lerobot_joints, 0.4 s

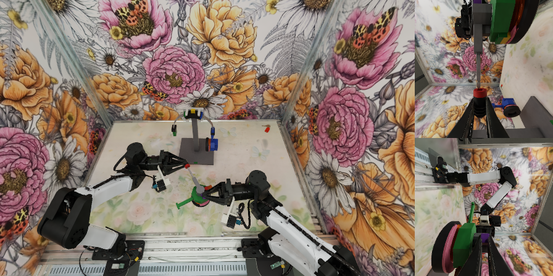R joints 30 49 22 25 -66 -90, 125 -58 254, -8 100 -1, 1 1 100, 11. L joints -21 84 41 40 69 92, 262 35 249, 0 -100 -2, -1 2 -100, 19. Camera -140 -58 887, 64 -1 -77, -1 -100 0
{"right_j1.pos": 29.8, "right_j2.pos": 48.6, "right_j3.pos": 21.8, "right_j4.pos": 25.3, "right_j5.pos": -65.6, "right_j6.pos": -90.0, "right_grip.pos": 12, "left_j1.pos": -20.6, "left_j2.pos": 83.9, "left_j3.pos": 40.8, "left_j4.pos": 39.8, "left_j5.pos": 69.1, "left_j6.pos": 91.7, "left_grip.pos": 20}

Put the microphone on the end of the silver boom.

{"right_j1.pos": 29.8, "right_j2.pos": 48.6, "right_j3.pos": 21.8, "right_j4.pos": 25.2, "right_j5.pos": -65.7, "right_j6.pos": -90.0, "right_grip.pos": 0, "left_j1.pos": -21.5, "left_j2.pos": 83.5, "left_j3.pos": 40.9, "left_j4.pos": 39.4, "left_j5.pos": 69.5, "left_j6.pos": 91.7, "left_grip.pos": 0}
